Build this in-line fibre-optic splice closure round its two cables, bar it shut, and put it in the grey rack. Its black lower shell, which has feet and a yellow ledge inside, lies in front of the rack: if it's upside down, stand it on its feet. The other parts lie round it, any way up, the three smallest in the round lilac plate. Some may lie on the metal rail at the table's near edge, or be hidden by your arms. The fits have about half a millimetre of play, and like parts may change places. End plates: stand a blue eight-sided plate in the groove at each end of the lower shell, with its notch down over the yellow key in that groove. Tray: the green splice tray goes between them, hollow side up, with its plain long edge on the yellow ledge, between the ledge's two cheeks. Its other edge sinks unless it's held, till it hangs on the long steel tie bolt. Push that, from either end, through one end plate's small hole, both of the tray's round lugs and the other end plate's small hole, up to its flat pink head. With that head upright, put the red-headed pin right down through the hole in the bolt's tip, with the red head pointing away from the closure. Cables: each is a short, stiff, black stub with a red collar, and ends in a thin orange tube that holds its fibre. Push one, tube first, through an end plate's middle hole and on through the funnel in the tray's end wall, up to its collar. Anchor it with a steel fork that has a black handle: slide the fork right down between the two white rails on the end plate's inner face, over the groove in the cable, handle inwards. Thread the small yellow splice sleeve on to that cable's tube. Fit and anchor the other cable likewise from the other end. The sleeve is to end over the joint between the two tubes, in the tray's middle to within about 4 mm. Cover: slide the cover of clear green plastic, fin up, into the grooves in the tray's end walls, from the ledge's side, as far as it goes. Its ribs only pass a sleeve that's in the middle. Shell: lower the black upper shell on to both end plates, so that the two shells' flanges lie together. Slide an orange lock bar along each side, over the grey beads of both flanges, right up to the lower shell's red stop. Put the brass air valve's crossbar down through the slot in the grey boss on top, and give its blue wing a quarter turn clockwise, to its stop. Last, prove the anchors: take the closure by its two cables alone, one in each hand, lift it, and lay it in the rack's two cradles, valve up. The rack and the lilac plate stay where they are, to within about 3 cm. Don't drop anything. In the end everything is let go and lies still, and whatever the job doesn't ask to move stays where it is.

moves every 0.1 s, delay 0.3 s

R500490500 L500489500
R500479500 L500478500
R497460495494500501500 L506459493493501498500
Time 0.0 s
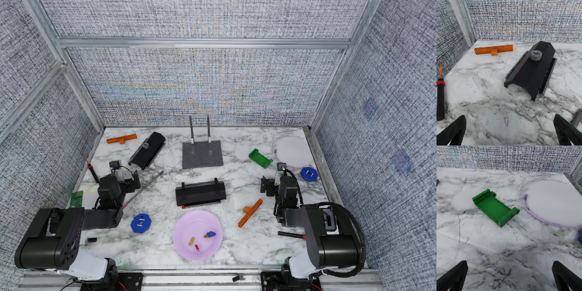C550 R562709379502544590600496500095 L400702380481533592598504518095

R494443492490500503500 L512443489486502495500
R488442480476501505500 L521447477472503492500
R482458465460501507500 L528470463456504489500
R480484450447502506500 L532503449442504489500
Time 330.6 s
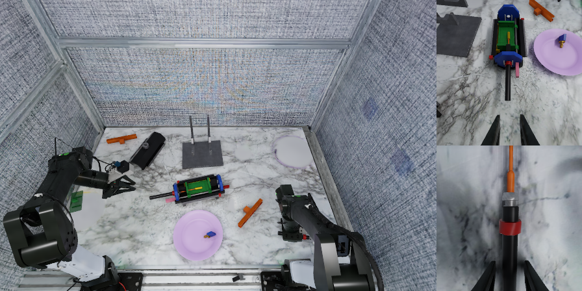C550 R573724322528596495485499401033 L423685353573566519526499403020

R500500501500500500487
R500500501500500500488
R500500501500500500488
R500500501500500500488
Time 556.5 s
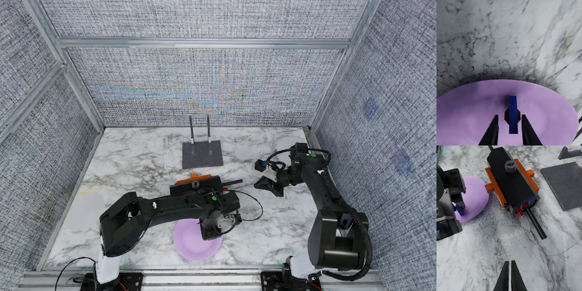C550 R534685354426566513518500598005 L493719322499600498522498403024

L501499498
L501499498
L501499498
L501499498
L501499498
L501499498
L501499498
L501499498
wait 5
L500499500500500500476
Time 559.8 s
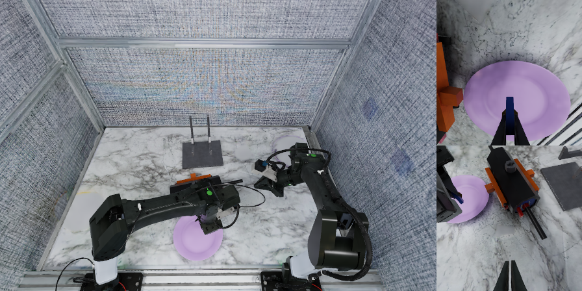C550 R534685354426566513518500598005 L491704328499599516545515412008

L486461544538458480493
L486460545538459477493
L487459545539459474493
L487457546539460471493
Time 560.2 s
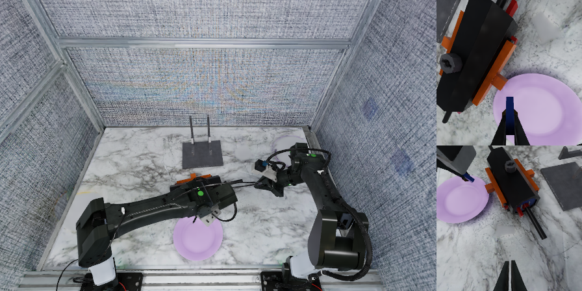C550 R534685354426566513518500598005 L487694338496590544575532442008

L486458545538462471493
L485460543537464472493
L482466545533467476493
L480472546529470479493
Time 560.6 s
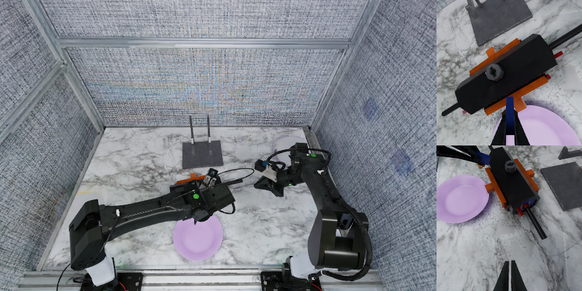C550 R534685354426566513518500598005 L484688348491574567595527482008

L483488535521478486493
L488504524515486492493
L493512513510492497493
L496511509508495499493
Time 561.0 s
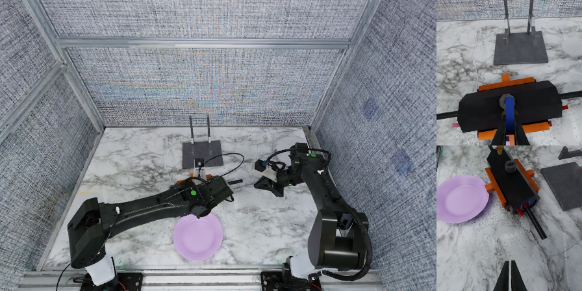C550 R534685354426566513518500598005 L481682359484558580599506516008

L498501509508496499493
L497495509508496499493
L496493508507496499493
L495494507507496500493
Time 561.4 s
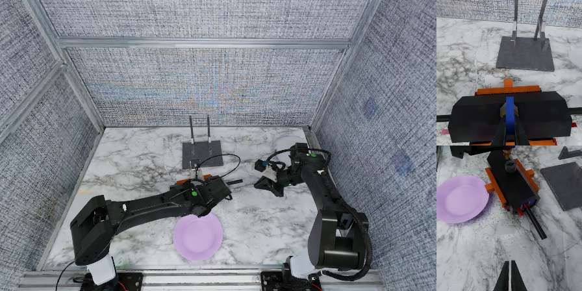C550 R534685354426566513518500598005 L479687362481555581598502522008

L494494506506496501493
L494494506506496501493
L494494506506496501493
L494494506506496501493
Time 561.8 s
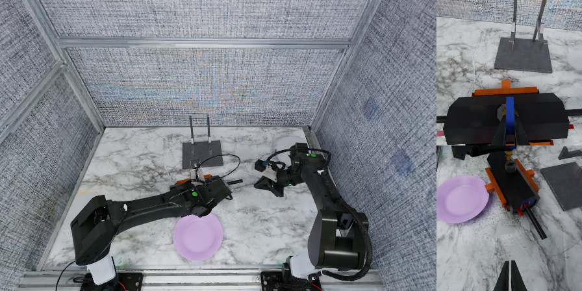C550 R534685354426566513518500598005 L480687362481554582598500522008

L494494506506496501493
L494495506506496501493
L494495506506497502493
L494494506506497502493
L494495506505497502493
L494494506505497501493
L494494506505497502493
L494494506505497501493
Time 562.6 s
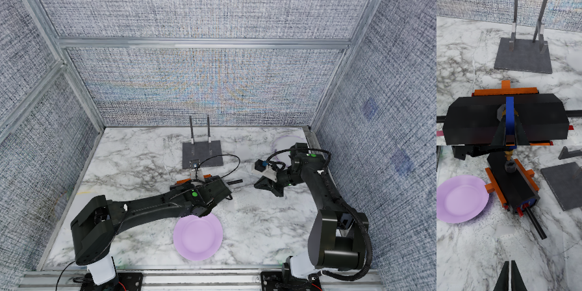C550 R534685354426566513518500598005 L480687362481554582597499523008

L494494506505497501493
L494494506505497502493
L494494506505497502493
L494494506505497501493
L494494506505497502493
L494494506505497501493
L494494506505497501493
L494494506505497502493
L494494506505497502493
L494494506505497501493
L494494506505497501493
L494494506505497502493
L494494506506497501493
L494494506505497501493
L494494506505497502493
L494493506505497502493
L494493506505497502493
L494493506505497502493
L494493506505497502493
L495494505505497501493
L497496504504498501493
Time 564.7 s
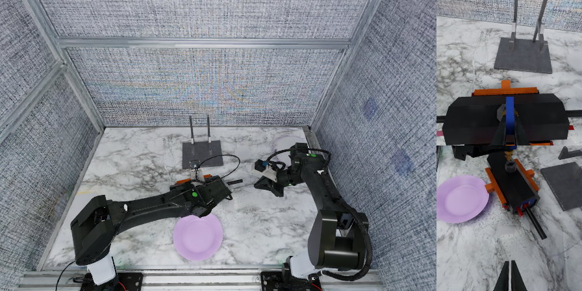C550 R534685354426566513518500598005 L480687362481554582597499523008

L499497503503499500493
L499499502
hold
hold
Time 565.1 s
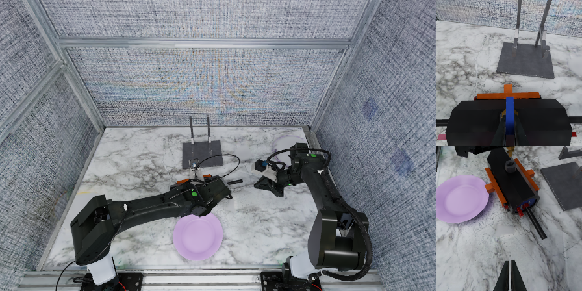C550 R534685354426566513518500598005 L479686363479551583597500525008

hold
hold
hold
hold
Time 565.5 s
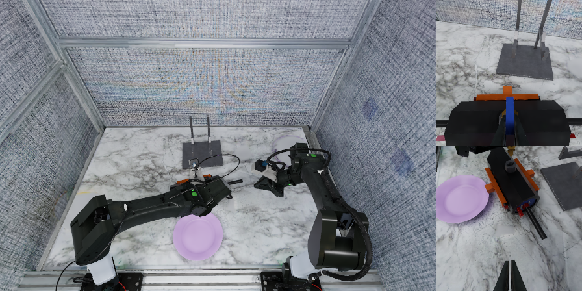C550 R534685354426566513518500598005 L479685364479550584597499525008

hold
hold
L500503500
L499507500499499500493
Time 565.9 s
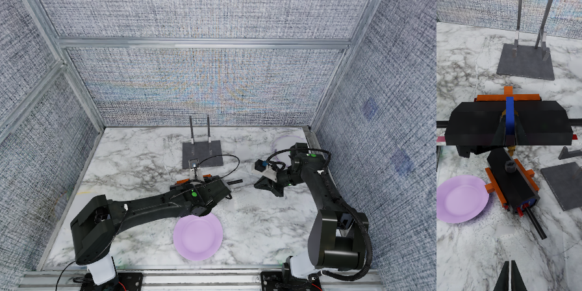C550 R534685354426566513518500598005 L478686364479550584597500525008

L499510500
L499512500
L500514500
L501513500
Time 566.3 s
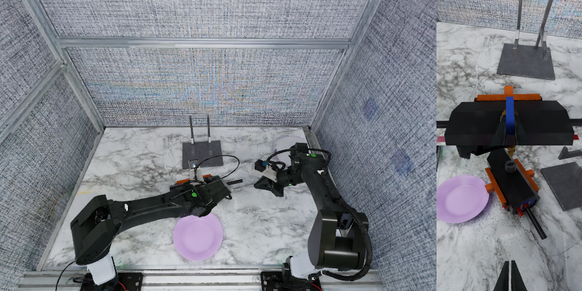C550 R534685354426566513518500598005 L478686364478549584597500525008

L502509501
L501505501
L501504500
L501503500
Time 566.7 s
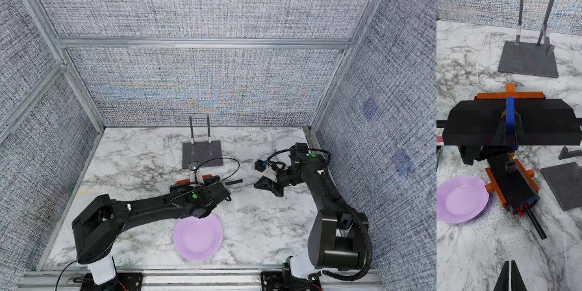C550 R534685354426566513518500598005 L478689364478550584597501525008

L501503500
L501503500
L501503500
L501503500
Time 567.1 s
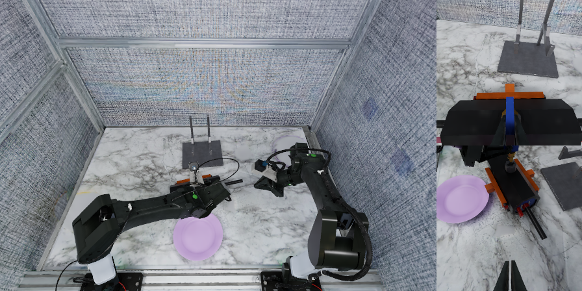C550 R534685354426566513518500598005 L478690364478550584597500525008

L501503500
L501503500
L501502500
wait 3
L501501499
hold
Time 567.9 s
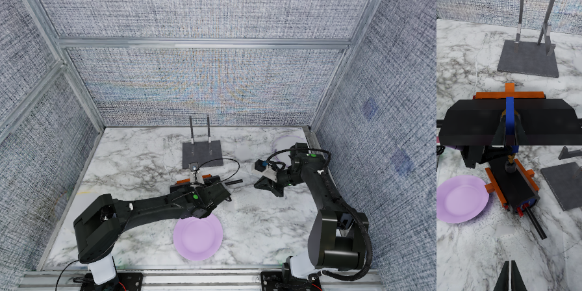C550 R534685354426566513518500598005 L478691364477550584597500526008

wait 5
L501504500
L501507500
L501509499
L501510499
L501510500
L501511500
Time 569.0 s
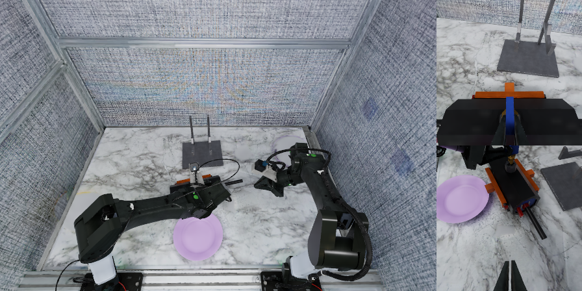C550 R534685354426566513518500598005 L478692364477550584597500526008

L500512500
L500512500
L500506500
L500503500
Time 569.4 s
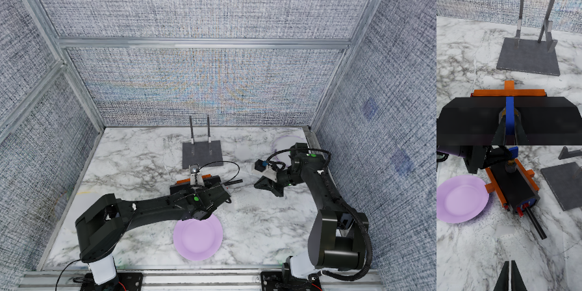C550 R534685354426566513518500598005 L478694364478550584597500526008

L500502500
L500502500
L500502500
L500502500
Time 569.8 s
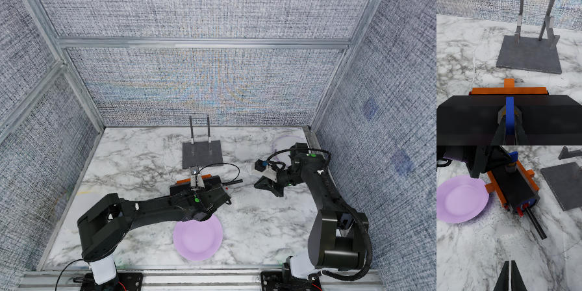C550 R534685354426566513518500598005 L478696364478550584597500526008

L500502500
L500502500
L500502500
L500502500
hold
L500502500
hold
L500502500500505500493
L500501500500509500493
L500501499498518500493
L500500500496525501493
L501499500496531502493
L503500500496535504493
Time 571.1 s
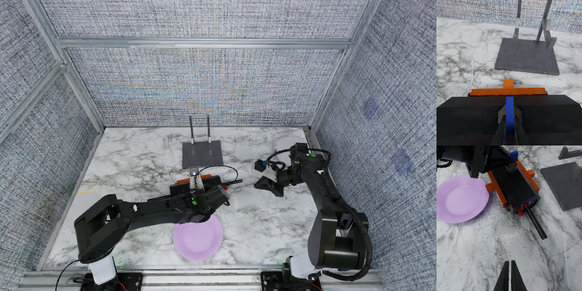C550 R534685354426566513518500598005 L478696364481547586597498522008

L502500501498536505493
L501500500499537505493
L501500500500537506493
L501500500500537506493
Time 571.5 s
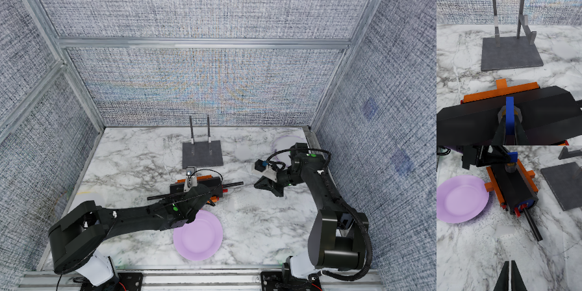C550 R534685354426566513518500598005 L477696364506549587600496495008

L501501499501537505493
L501501498501538505493
L502501496501538504493
L502501495501538504493
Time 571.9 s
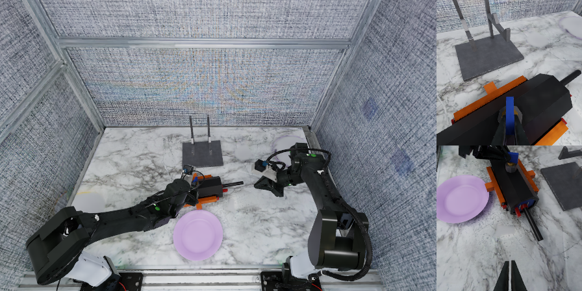C550 R534685354426566513518500598005 L477696364535550579592497462008

L502501494502538503493
L503500494502538503493
L503500494501537503493
L503500494501536503493
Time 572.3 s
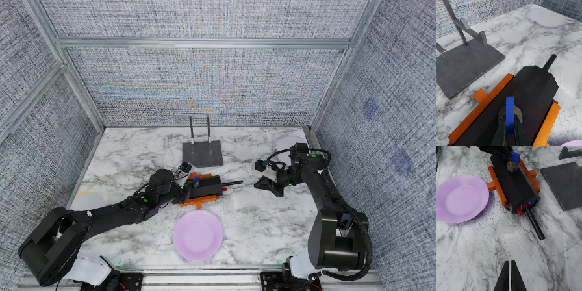C550 R534685354426566513518500598005 L476696365560550563574497432008

L503500493501533503493
L503500493501530502493
L503500493501524502493
L503500492500520501493
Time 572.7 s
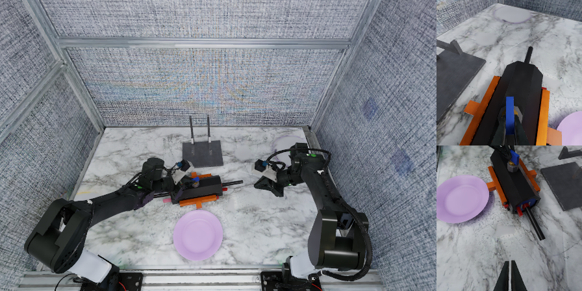C550 R534685354426566513518500598005 L476696366577549540547498412008

L503500493500515501493
L502500494500512501493
L502500494499508501493
L502500494499506501493
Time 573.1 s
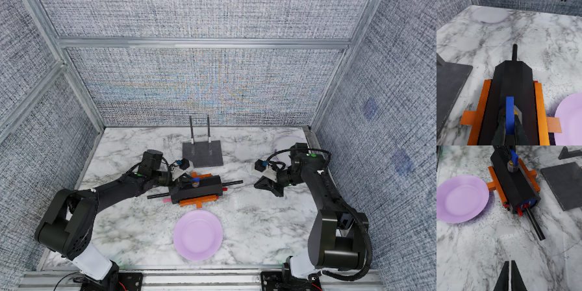C550 R534685354426566513518500598005 L476696366584550523527500404008

L502500494498504501493
L502500494498504500493
L502500494497503500493
L502500494497503500493
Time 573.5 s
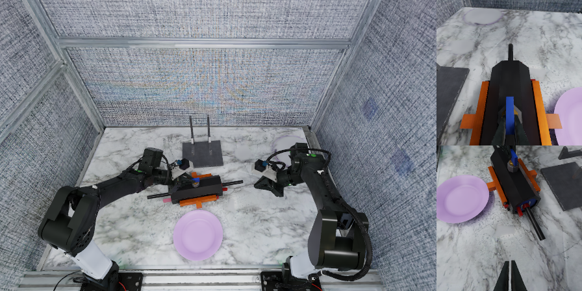C550 R534685354426566513518500598005 L476696366584550519521501402008

L502500494497503500493
L502500494497503500493
L502500494497503500493
L502500494497503500493
L502500494497503500493
L502500494497502500493
L502500495497502500493
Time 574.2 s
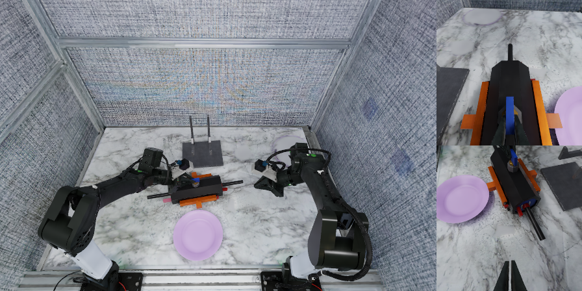C550 R534685354426566513518500598005 L476696366585550519521502402008

L501500495497502499493
L501500496
L501500495
L502500495
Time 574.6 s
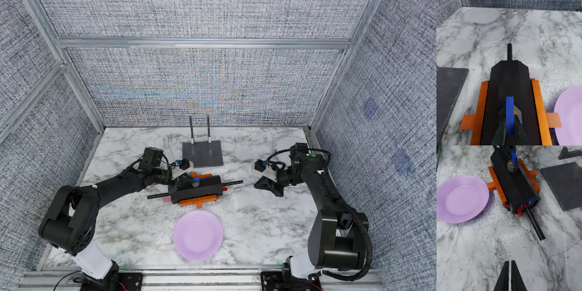C550 R534685354426566513518500598005 L476696366584551518520502402008

L502500495
R496506505504497497535 L501500497499500500529
R493513510509494493535 L500499500501500500529
R491520516518491486519 L500498501501500500522
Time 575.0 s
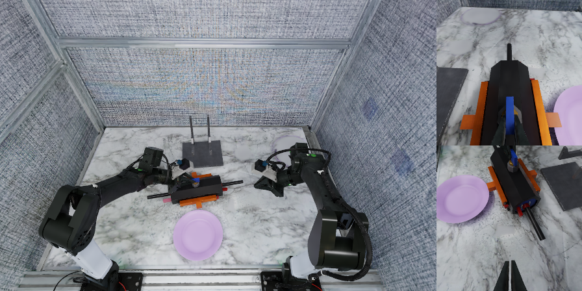C550 R534685354426566513518500598005 L476696366585550518520501402008

R490525519525489481500 L501495503503500499500
R490526525533489476500 L502481503504500499500
R492523530540490474500 L502468504504500498500
R490523537542491477500 L495450503507498501500
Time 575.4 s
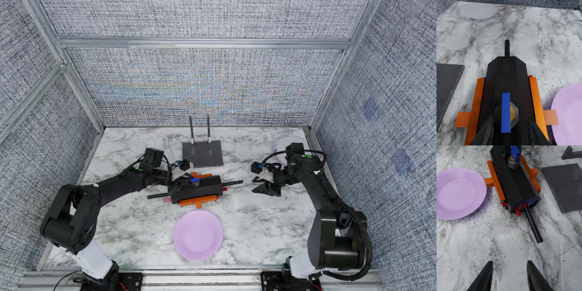C550 R532688355429569514512492599039 L476698365584552516519498402036

R488524543541493480500 L488434502511497503500
R487523545532495486500 L463445491519495513500
R485520544524496491500 L439465483524493523500
R487515540516498495500 L423496477524493532500
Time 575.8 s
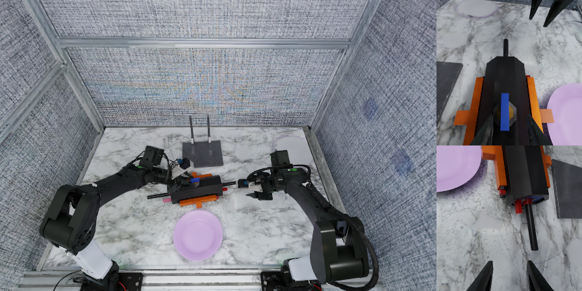C550 R527699357442577527493463593039 L475694364583554514520496402036

R489513531511500497500 L418520474521494537500
R491508522509500498500 L423535477516495538500
R492505517507501499500 L426539481514496536500
R494504513505501499500 L438536489511496529500
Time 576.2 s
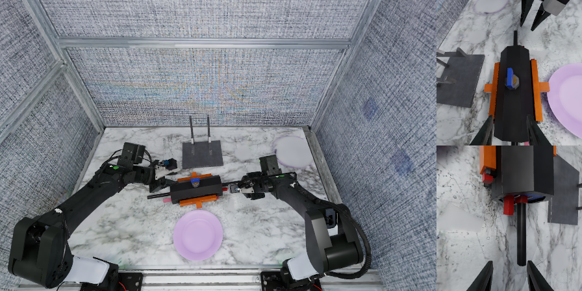C550 R523707366446576537485448584039 L458684359569565531524520405036

R496504510504501499500 L447533495510495523500
R497504507503501499500 L466526505510496514500
R498503506 L481521514510497508500
R498504505 L494509522512498503500
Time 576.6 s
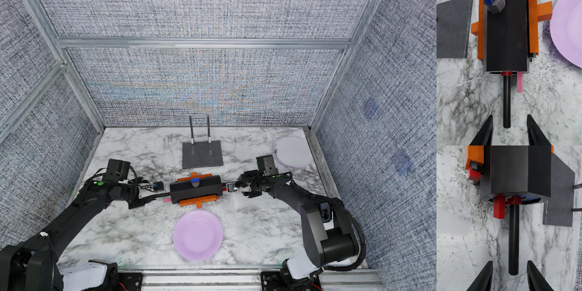C550 R522708369447574540484444581039 L437699351543582537519532407036

R498504505 L500504525511498501500
R498504505 L501497522511498500500
R498504505 L501492518510498500500
R498504505 L500490514509498500500
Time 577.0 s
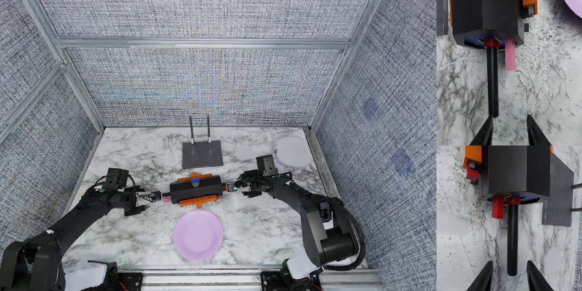C550 R521708370447574541484444581039 L431709349535586538517534407036

R498503504 L500490512508498500500
R499502503 L500491510507499499500
R500500502 L501491510507499499500
L501491509506499499500
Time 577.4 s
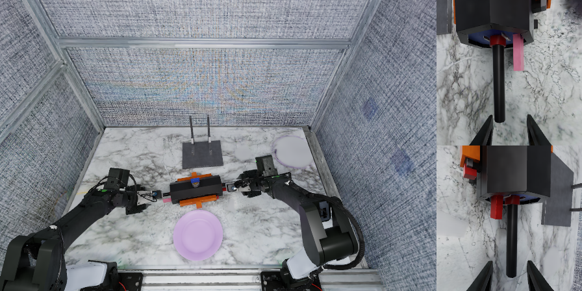C550 R521709370447574542484443580039 L431710352534585541517537409036

L502491509506499499500
L501491509506499499500
L501491509506499499500
L501491509506499499500
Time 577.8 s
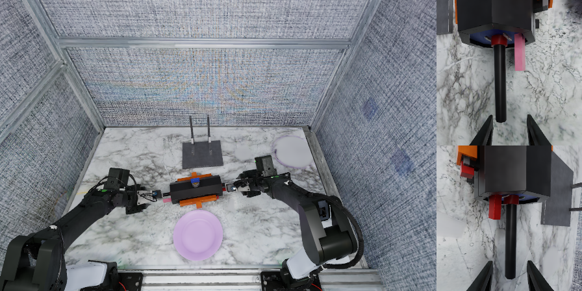C550 R521709371447574543484442580039 L431710352534585541517537409036

L501491509506499499500
L501491509507499499500
L501491508506499499500
L501493506505499499500
L500494504504499499500
L500494503503499500500
L500494503503499500500
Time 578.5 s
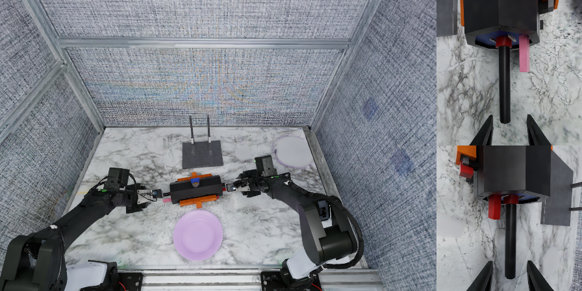C550 R521709371448574543484442580039 L431710354534584543518539410036

L500494503503499500500
L500494503503499499500
L500494503503499499500
L500494503503499499500
L501494502503499500500
L501494502503499500500
L500495503503499499500
L500495502
L501495502
L501496501
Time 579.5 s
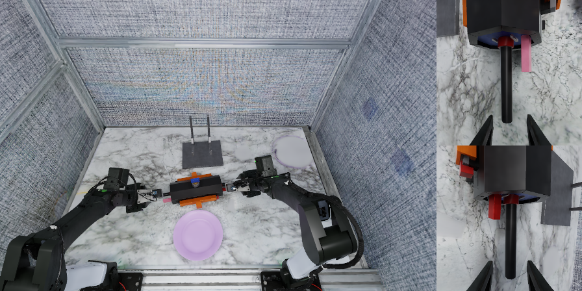C550 R521709371448574543484442580039 L431709354534583544518540410036

L501496502
L500496502
L501495502
L501496501
L501496501
L500496502
L500495502
R497503503 L503499504
R495507505 L505503506
R493510507 L506507508
R492509509 L507511509
R492507510 L507512509
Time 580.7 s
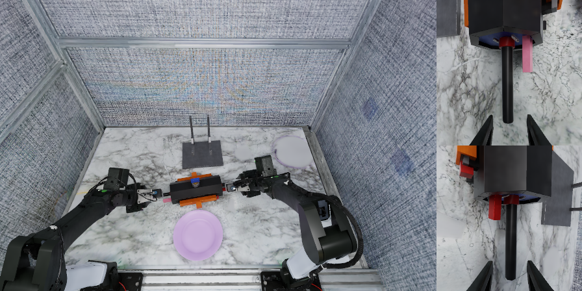C550 R521710371448574542484443580039 L431709354534583545518541410036

R492505511 L506510510
R493502510 L505508509
R494500510 L504506509
R496498509503501501500 L503504507
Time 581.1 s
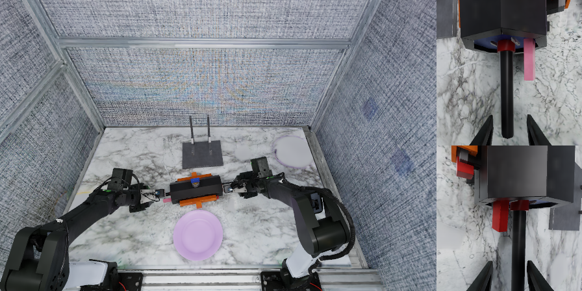C550 R518715372448575541483444581039 L432713356534583544518540410036

R497497509 L502503505
R498496508 L502502504
R498495506 L501502502
R499495506 L501502502
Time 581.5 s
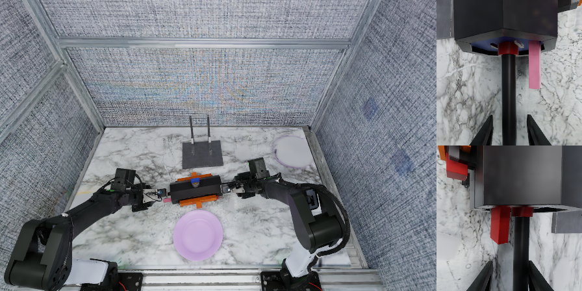C550 R517717373448575541483444581039 L433715358534583545518541410036

R499495505 L501501501
R499495505
R499495505
R499495505
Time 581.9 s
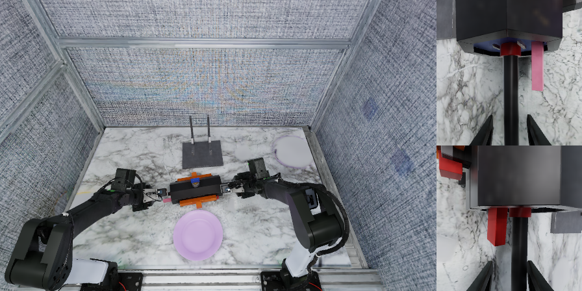C550 R517717374448574542484443581039 L434715358534582545518542411036

R499495505
R499495505
R499495505
R499496504
R499497503
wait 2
